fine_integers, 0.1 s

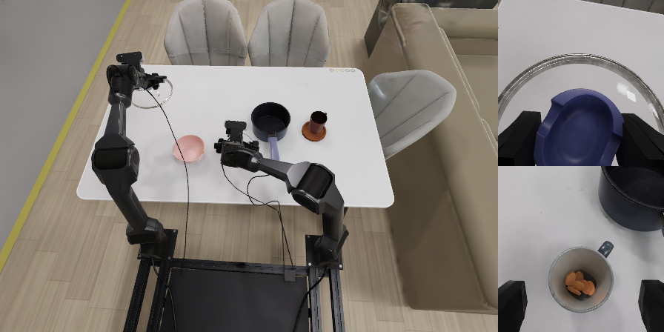R 334 19 143, 64 -4 -77, -7 -100 -1, 79. L 507 359 265, 64 10 -76, 16 -99 0, 52. Camera -193 -46 955, 48 3 -88, 4 -100 -1
33353,1889,14348,29403,-1074,10651,7942,50661,35930,26467,-28931,-2381,-10563,5158

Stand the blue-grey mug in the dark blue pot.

33642,1917,12918,29513,-585,10678,8037,50709,35715,26535,-28922,-2293,-10569,1106
